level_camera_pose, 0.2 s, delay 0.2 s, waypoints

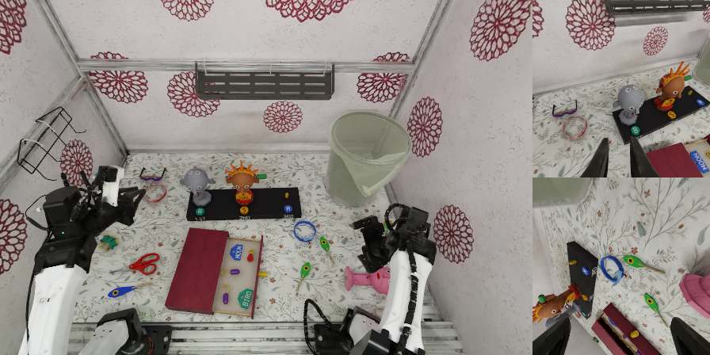R 273 718 358, -28 80 52, 27 59 -76, 91. L -344 585 434, 34 33 88, 93 -1 -36, 18. Camera 887, 1 77 64, 100 -1 0
R568680340472580552527559424091 L414646358534533588593499464018

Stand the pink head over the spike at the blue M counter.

R570682332464581547530557424091 L413645357536534587592499462018
